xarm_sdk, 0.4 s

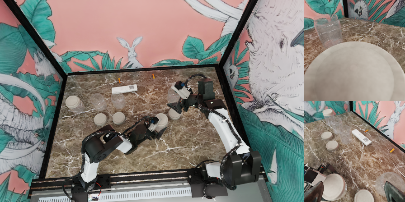R 347 -146 254, 45 75 -49, 86 -52 -2, 90. L 295 -82 56, 59 -76 -29, -79 -61 -1, 84. Camera -82 -28 992, 49 -1 -87, -6 -100 -2
right.set_servo_cartesian([347.1, -146.5, 253.6, -178.1, -60.7, 57.1])
right.set_gripper_position(841)
left.set_servo_cartesian([294.8, -81.8, 55.8, -178.0, -73.4, -54.3])
left.set_gripper_position(786)

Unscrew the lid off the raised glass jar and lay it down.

right.set_servo_cartesian([321.0, -121.0, 248.7, -191.9, -63.6, 70.0])
right.set_gripper_position(850)
left.set_servo_cartesian([310.5, -54.0, 137.8, -154.2, -78.6, -81.6])
left.set_gripper_position(610)
